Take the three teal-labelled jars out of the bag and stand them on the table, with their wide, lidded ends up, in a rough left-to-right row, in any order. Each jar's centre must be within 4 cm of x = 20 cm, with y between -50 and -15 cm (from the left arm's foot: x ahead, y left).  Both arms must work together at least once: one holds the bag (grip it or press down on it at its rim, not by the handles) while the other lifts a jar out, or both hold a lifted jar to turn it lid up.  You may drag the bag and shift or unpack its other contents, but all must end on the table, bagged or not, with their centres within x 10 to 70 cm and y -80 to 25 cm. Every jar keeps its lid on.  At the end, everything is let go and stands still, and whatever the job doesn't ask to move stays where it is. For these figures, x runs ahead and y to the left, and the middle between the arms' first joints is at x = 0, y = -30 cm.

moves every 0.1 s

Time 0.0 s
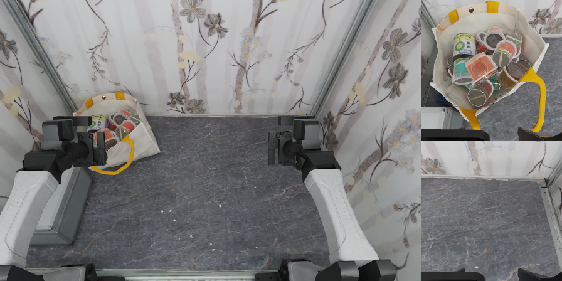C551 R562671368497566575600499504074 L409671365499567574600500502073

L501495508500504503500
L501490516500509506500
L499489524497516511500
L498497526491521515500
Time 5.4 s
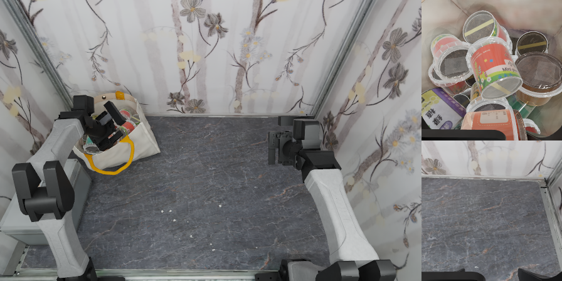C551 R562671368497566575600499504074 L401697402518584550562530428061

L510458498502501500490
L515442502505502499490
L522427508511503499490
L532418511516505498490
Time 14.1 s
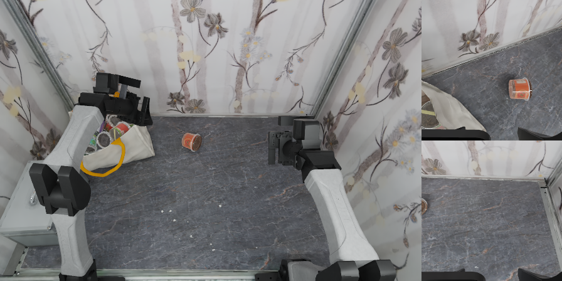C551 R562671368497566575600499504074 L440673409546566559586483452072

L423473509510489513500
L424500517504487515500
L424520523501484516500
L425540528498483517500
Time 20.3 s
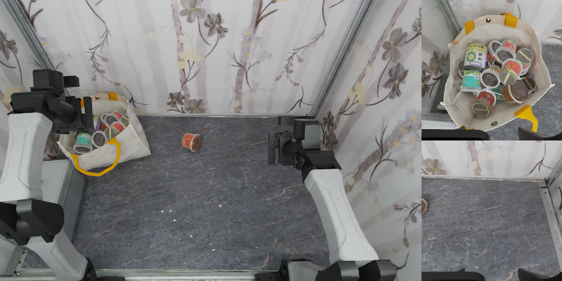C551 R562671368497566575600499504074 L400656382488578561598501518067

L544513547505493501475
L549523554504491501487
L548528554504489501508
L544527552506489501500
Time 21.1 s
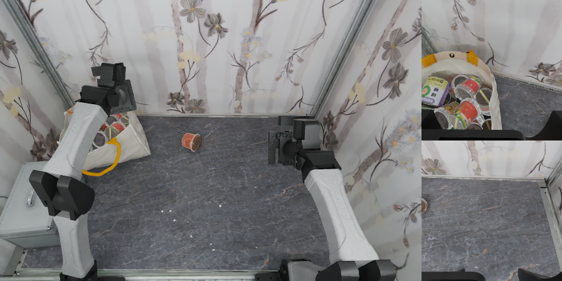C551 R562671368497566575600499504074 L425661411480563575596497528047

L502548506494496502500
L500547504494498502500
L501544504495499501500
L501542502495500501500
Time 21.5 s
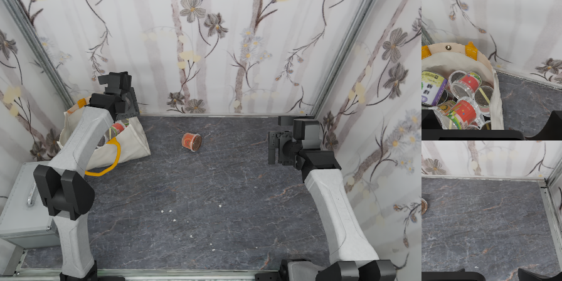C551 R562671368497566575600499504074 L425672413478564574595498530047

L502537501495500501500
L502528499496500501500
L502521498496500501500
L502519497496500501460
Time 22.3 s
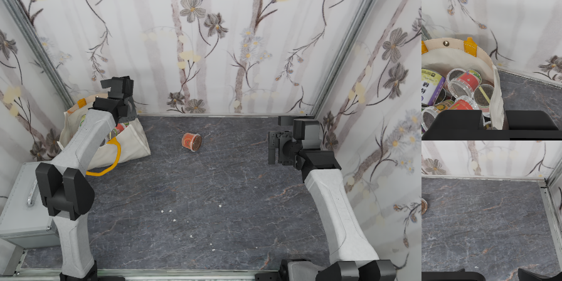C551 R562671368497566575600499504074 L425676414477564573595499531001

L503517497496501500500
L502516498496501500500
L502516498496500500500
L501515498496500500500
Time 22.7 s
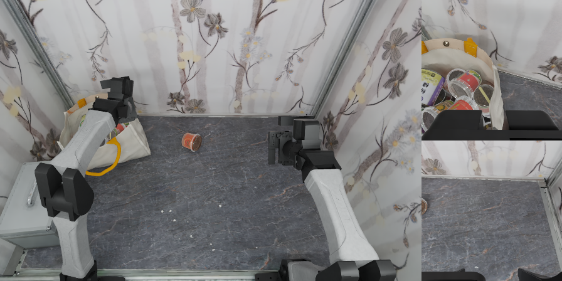C551 R562671368497566575600499504074 L425676414477563574595499531001

L501515498496500500500
L500515498496500500500
L501515498496500500500
L501515498496500500500
L501515498496500500500
L500515498495500500500
L500515498495500500500
L501515498496501500500
L501514498496501500500
L501515498496501500500
L501515498495501500500
L508512498495501500500
L514510499496501500500
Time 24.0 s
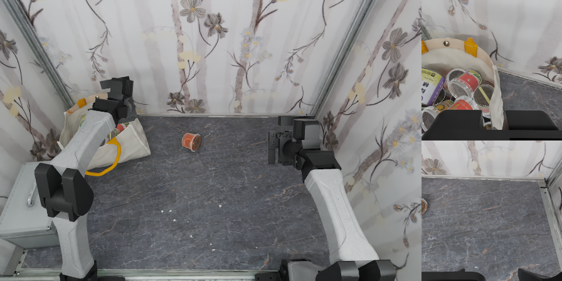C551 R562671368497566575600499504074 L425676414476563574595498532001

L519508500496500500500
L525507500496501501500
L531506501497502500499
L538506501498504498499
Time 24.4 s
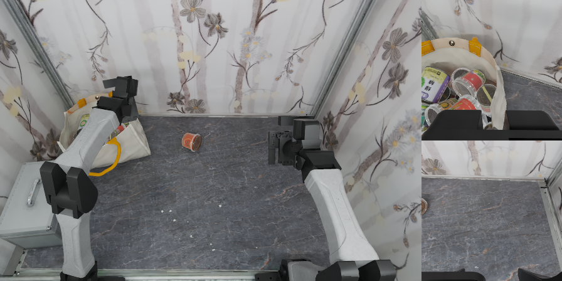C551 R562671368497566575600499504074 L425676414469563571593503537002

L545506501498505496499
L551507501498507495499
L555507502499508493499
L558507503499509492499
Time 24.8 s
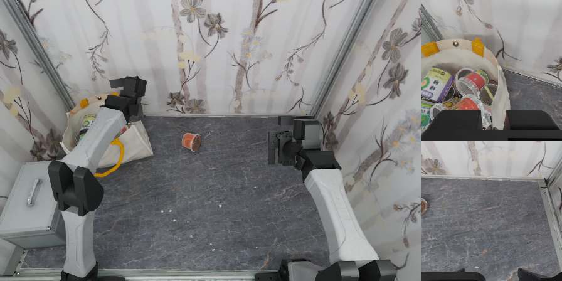C551 R562671368497566575600499504074 L428676413465563569592508539002

L552507503499509491498
L546507503500509490498
L540507503500509490498
L538507502499509490498
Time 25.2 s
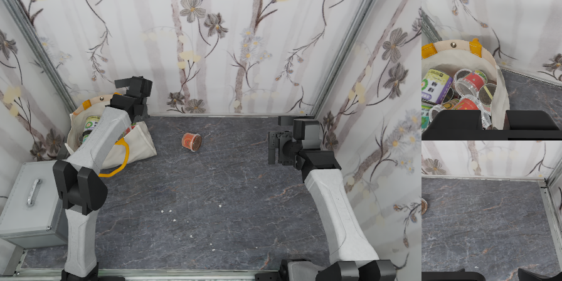C551 R562671368497566575600499504074 L431676413465563569592508539002

L538507502499509491498
L538507503499509491498
L536507502499509491498
L533507502499509491498
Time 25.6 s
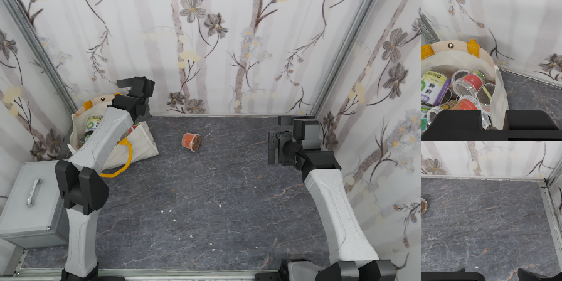C551 R562671368497566575600499504074 L434676414467563570592507538002

L528507501498508492499
L522507501498507493499
L517506501498505494499
L514506501498505495499
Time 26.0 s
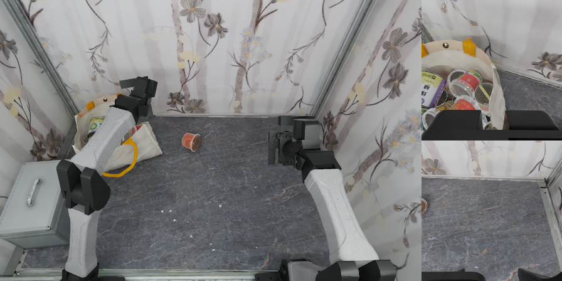C551 R562671368497566575600499504074 L437676414469563571593504536002

L514506501498505495499
L514506501498506496499
L514506501498506496499
L514506500498506496499
L513506500498506496499
L514506500498506496499
L513506500498505496499
L513506500498505496499
L513506501498505496499
L509505500498505496499
L505503500498505496499
L505503500498505496540
L506503500498505496540
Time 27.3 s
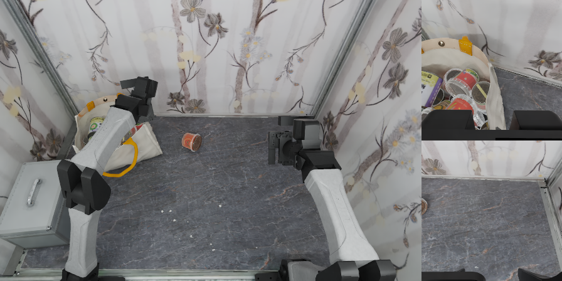C551 R562671368497566575600499504074 L440677414474566571594501533021

L502502500499504497534
L491495500501500501512
L482488502503497502500
L482486502503497502500
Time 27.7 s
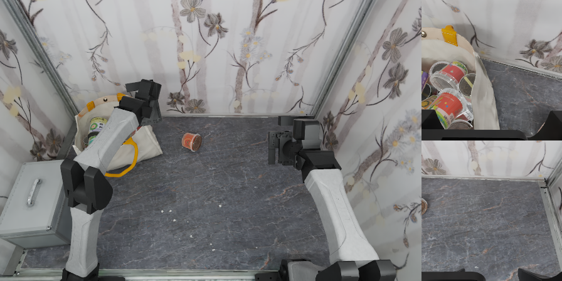C551 R562671368497566575600499504074 L443681414479569570596500529045

L483487502503497502500
L486476498503498502500
L490465494504498502500
L489447489506499501500
L489433487510501500500
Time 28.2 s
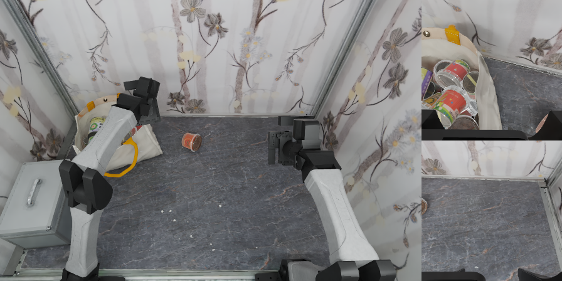C551 R562671368497566575600499504074 L443677411480570568596500528045

L473438488509511500530
L457445486508521499530
L441461487504527500517
L435478488500531503500
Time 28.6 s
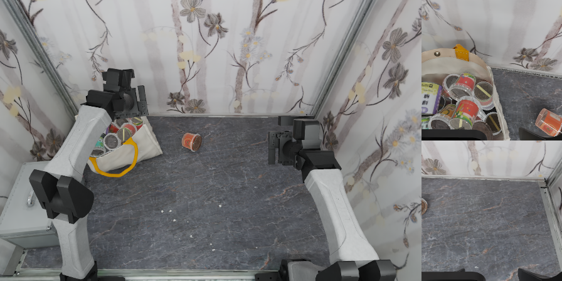C551 R562671368497566575600499504074 L430665408496567574599494511075

L447500493499533504500
L460515497499534505500
L481528501500527504500
L495532507502519504500
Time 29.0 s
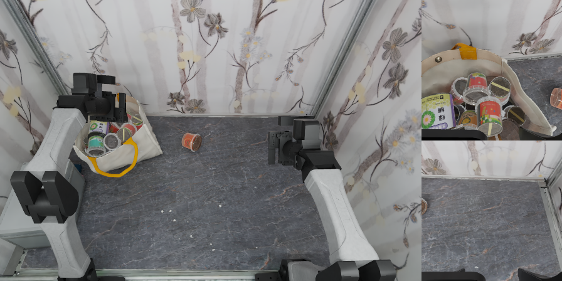C551 R562671368497566575600499504074 L417673409516569571599494484075

L503537508502511504500
L506539508501505503500
L504535506500502503500
L503531504499500504500
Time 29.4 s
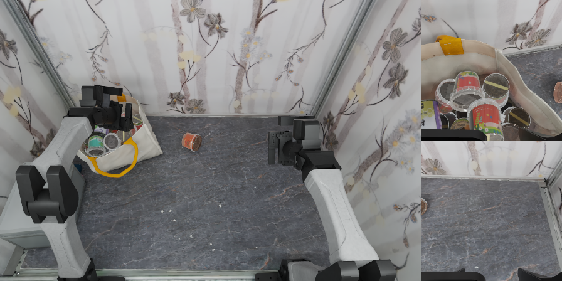C551 R562671368497566575600499504074 L420685412522567571597494476075

L499521503499499504500
L496514502498498504500
L494508502499498504500
L493504502500498504500
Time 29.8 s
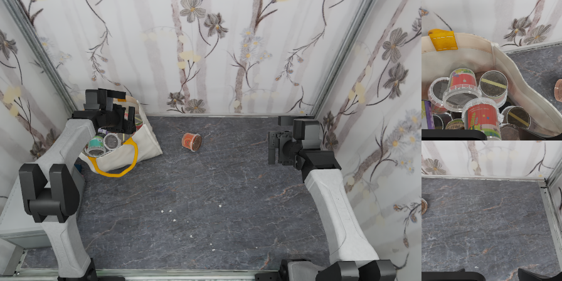C551 R562671368497566575600499504074 L421688412522568570597494475075

L493504502500498504500
L493504502499498504500
L494504502499498504500
L494503502500498503500
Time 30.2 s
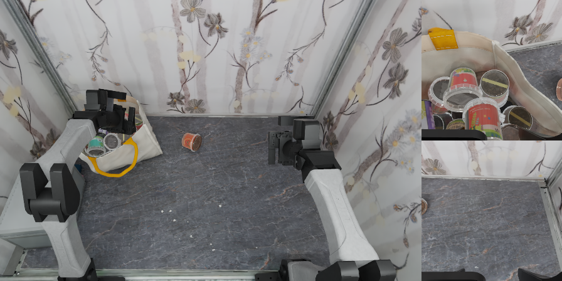C551 R562671368497566575600499504074 L421690412521568570597495475075

L496500501
L497498501
L499498501
L500497500
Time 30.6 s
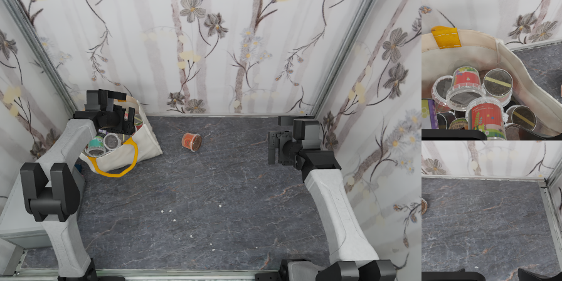C551 R562671368497566575600499504074 L420690412519569570597496477075

L500497500
L500497500
L501498500
L501497500
L500498500
L500498500
L501498500
hold
L499502502501496502500
L497506505501492504500
L496513504500489505500
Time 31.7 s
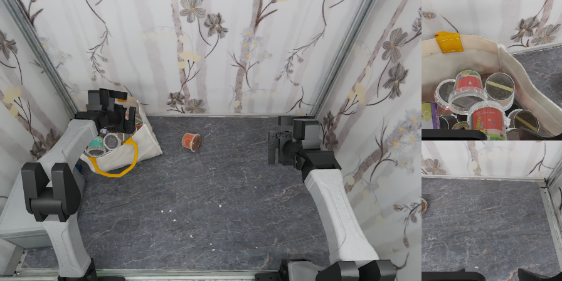C551 R562671368497566575600499504074 L420689414516567573598500479075

L495519504499488505500
L494524503498490503500
L494526502497493501500
L494530501496495500500
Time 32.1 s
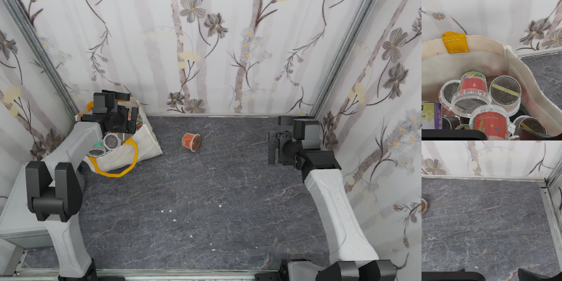C551 R562671368497566575600499504074 L419692416508565575599504486075

L496532501495496500500
L497526499495497500500
L498520499496498499500
L498514499497498499500
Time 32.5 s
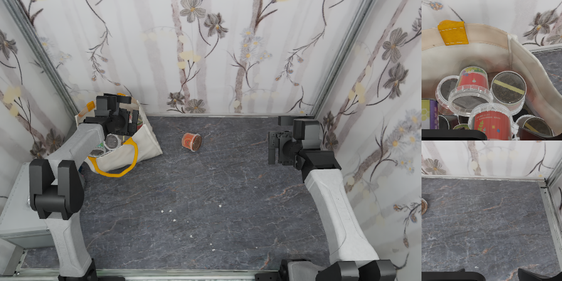C551 R562671368497566575600499504074 L418696416507567574599505487075

L499513499497498499500
L499513498497498499460
L498513498497498499460
L499512498497499499460
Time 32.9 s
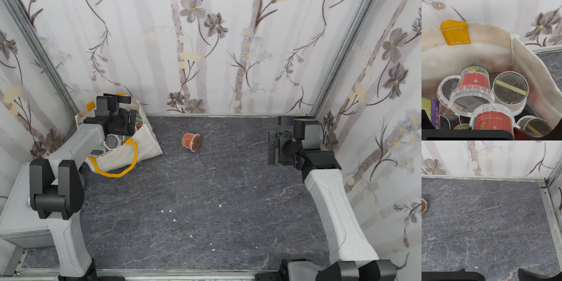C551 R562671368497566575600499504074 L418696416505567574599505489055

L500511498497499499460
L500511498497500499460
L500510498497500499460
L500510498
L501510498
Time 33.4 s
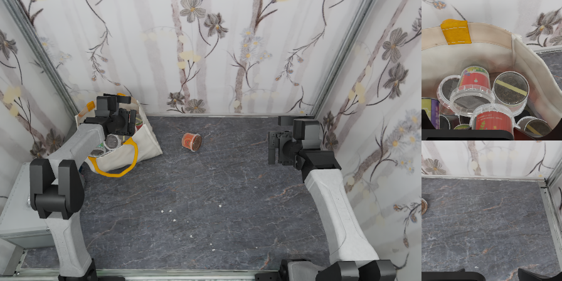C551 R562671368497566575600499504074 L418697417505567574599504489055

L501509498
L501509498
L501508498
L501508498
L501508498
L501508498
L502508498
L502508497
L501508497
L501508498
L501507497
L502507497
L501496496
L501484495
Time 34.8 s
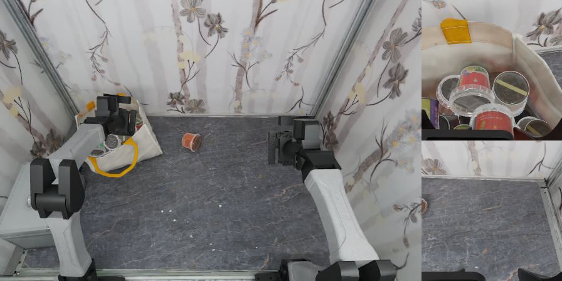C551 R562671368497566575600499504074 L418697417505567574599504489055

L501467494500501500490
L501452493503501501490
L501430493508501502490
L500410493512502504490
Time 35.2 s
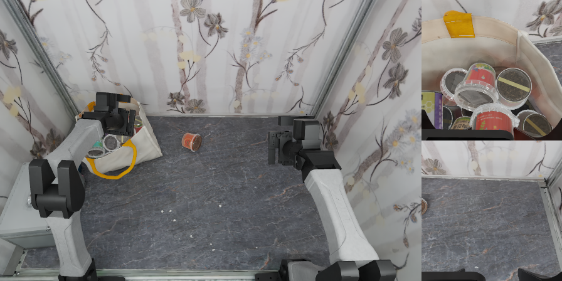C551 R562671368497566575600499504074 L418695412505574567599504489055

L502391490517504505490
L506376488521506507490
L517366485525511509490
L524363482527514511490
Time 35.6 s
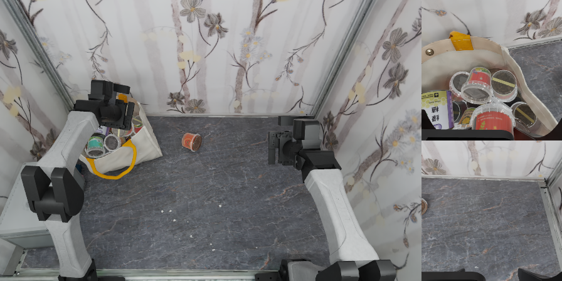C551 R562671368497566575600499504074 L421678407506574567598508483055

L535375475525521515490
L541390469522525519490
L542411466518528523490
L540426465517529525490
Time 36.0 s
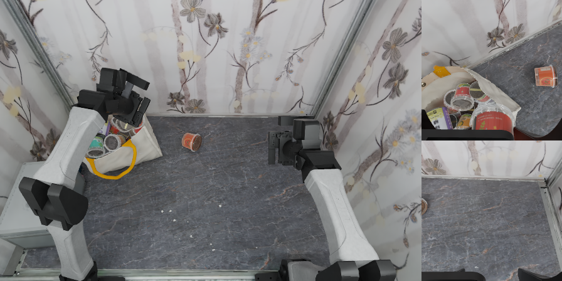C551 R562671368497566575600499504074 L438661399515572568587523457055

L533439466516530526490
L527445466515529526490
L521454467512529526490
L518463469510529526490
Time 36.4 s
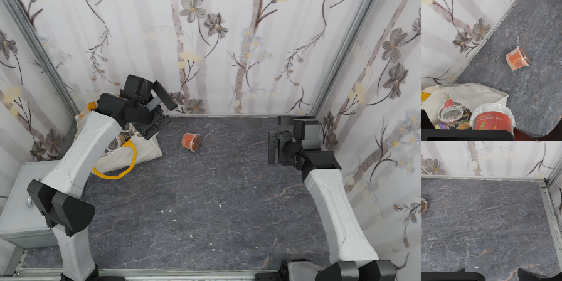C551 R562671368497566575600499504074 L452662389518578559559540430055

L514474473508528525490
L512484476506527525490
L508498478501526526490
L507505482498526526490
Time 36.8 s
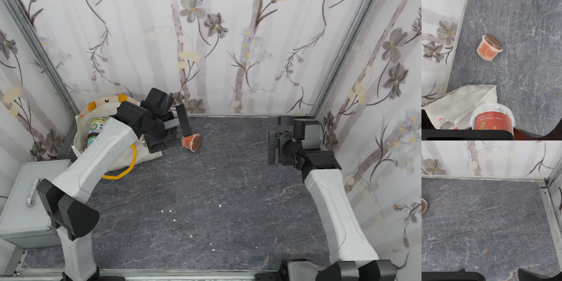C551 R562671368497566575600499504074 L458668380513587548525543414055

L505519489495524525490
L503534493491523525490
L498543496487520524490
L495544499486517521490
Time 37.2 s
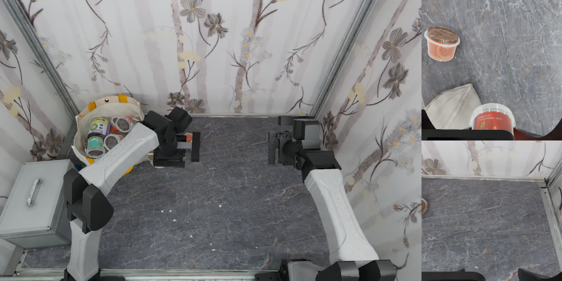C551 R562671368497566575600499504074 L460688375496597525496525403055

L493542501487514517490
L491542501488513515490
L490537501490510512490
L490534502491509510490
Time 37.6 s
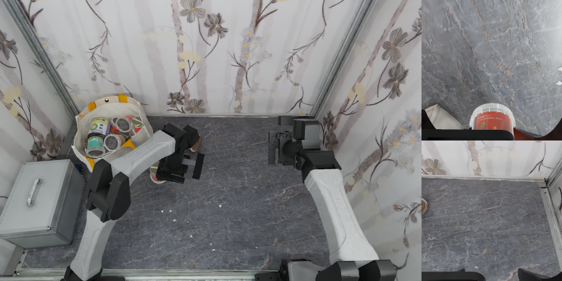C551 R562671368497566575600499504074 L457711372481598504485501401055

L492523505496507506490
L495514507500506503490
L499504510504505500490
L501499513507504498490
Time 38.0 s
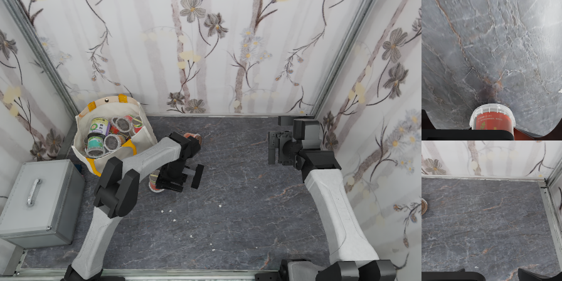C551 R562671368497566575600499504074 L454720370474597496482491402055

L502500513507504498490
L503503511505503497490
L503502510504503497490
L504501510504503496490
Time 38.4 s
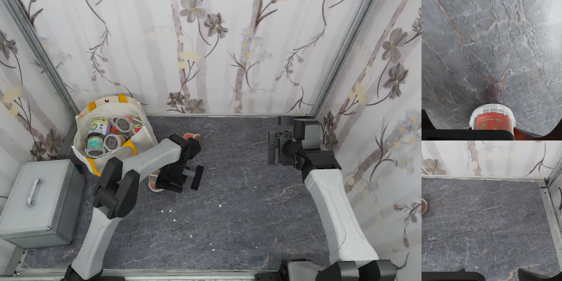C551 R562671368497566575600499504074 L454721370472596499481494402055

L504501510503503496490
L504501509503502496490
L505501510503502495490
L505501509502502495490
L504501509502502495490
L505501510503502495490
L505501509502502495490
L504501509502502495490
L505501510503502495490
L505501509502502495490
L505501509502502495490
L505499509502502495520
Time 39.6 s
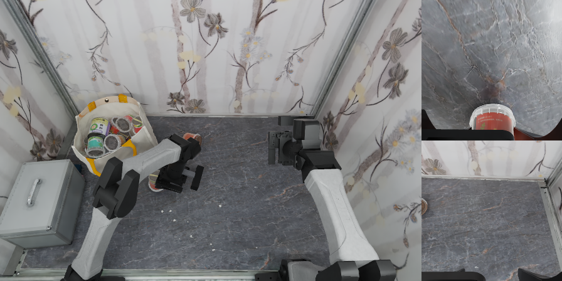C551 R562671368497566575600499504074 L454721371472596500481494402055

L505498510503502495520
L505498510503502495520
L503492509503502496500
L506475511505503495500
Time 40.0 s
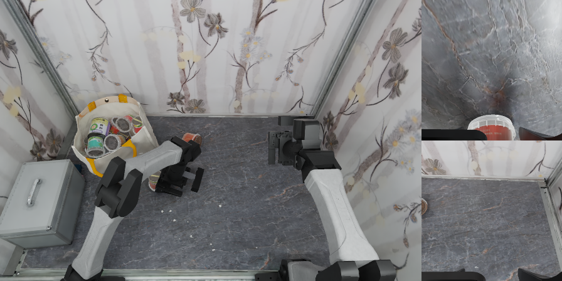C551 R562671368497566575600499504074 L454725370473596497481492402075

L509464512506502495500
L511453514508502494500
L516445518511502492500
L515437519514501490500
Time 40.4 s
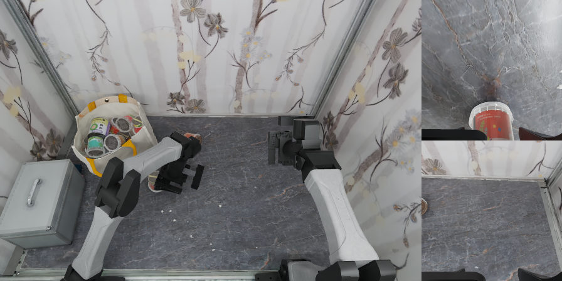C551 R562671368497566575600499504074 L454718370472596496481490402075

L513430520517499489500
L509415521523498486500
L505400521528496483500
L499386521533494480500
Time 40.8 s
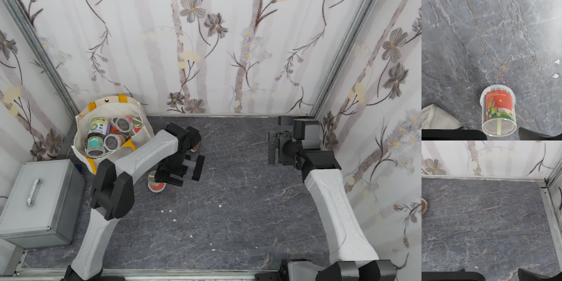C551 R562671368497566575600499504074 L456705373479598505483502401075

L493381520535492478500
L483384520535489477500
L478389521535487476500
L473395523535486474500
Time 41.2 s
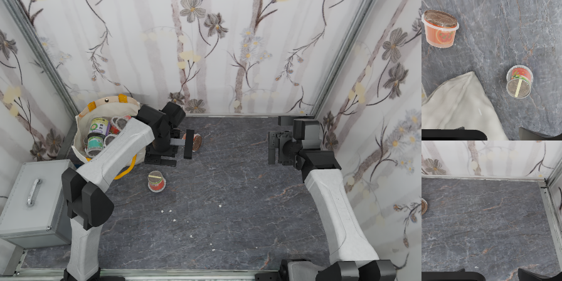C551 R562671368497566575600499504074 L452680379494595530498530405075

L469398522534485472500
L463402522533484470500
L460405522532483469500
L454413521530482468500
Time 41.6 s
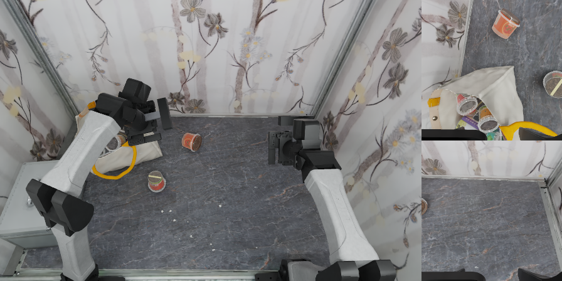C551 R562671368497566575600499504074 L439662390508584554528550418075

L451421520528482468500
L445436518526481470500
L442451514523481473500
L452481508515485479500
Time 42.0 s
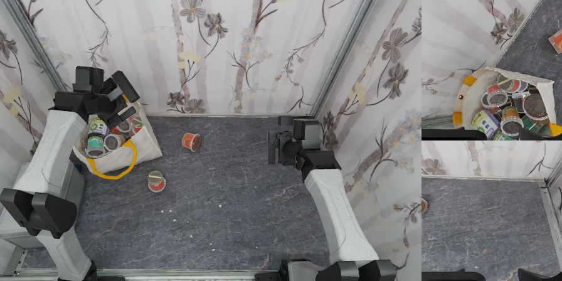C551 R562671368497566575600499504074 L418654401512567573561553441075

L462503506510488483500
L481521503505494488500
L492527501503497491500
L500527498502499493500
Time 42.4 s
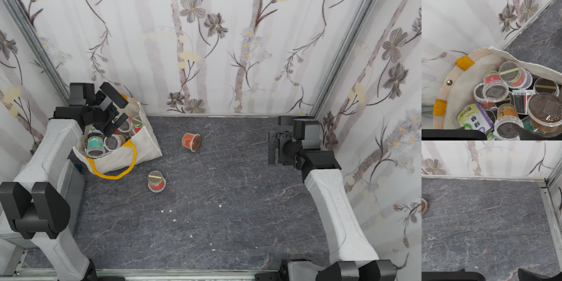C551 R562671368497566575600499504074 L411673404514568572573543446075

L503528499501500495500
L502526498501500496500
L501525500501501498500
L498519503502501499500
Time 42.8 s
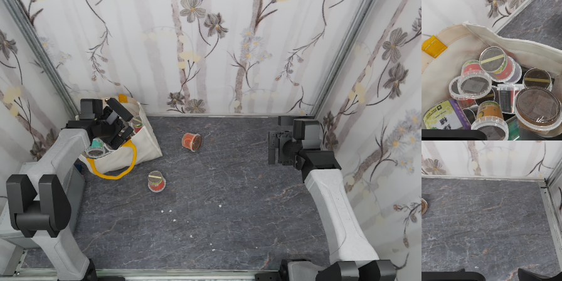C551 R562671368497566575600499504074 L412691403517572567574536443075

L495513507504500499500
L496496507506500500500
L498488504505501500500
L498479504506501500500
